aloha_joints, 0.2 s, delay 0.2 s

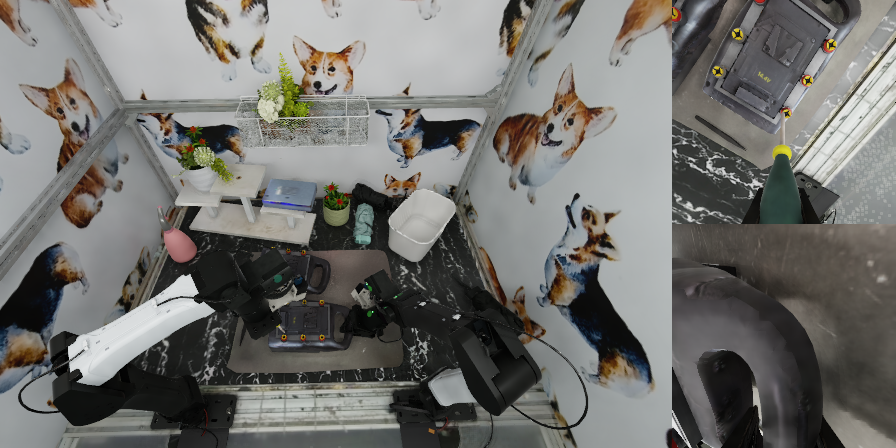R joints 28 80 34 -22 -37 35, 185 -91 39, -3 66 -75, 0 -75 -66, 32. L joints -56 82 89 -89 -1 2, 142 94 226, 11 -11 -99, -85 -52 -4, 19. Camera -127 -58 880, 65 -1 -76, -2 -100 -1
[-0.984, 1.427, 1.557, -1.547, -0.023, 0.035, 0.20, 0.485, 1.401, 0.587, -0.379, -0.637, 0.604, 0.35]

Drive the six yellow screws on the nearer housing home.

[-0.992, 1.435, 1.545, -1.548, 0.003, -1.104, 0.00, 0.485, 1.401, 0.587, -0.379, -0.637, 0.604, 0.00]
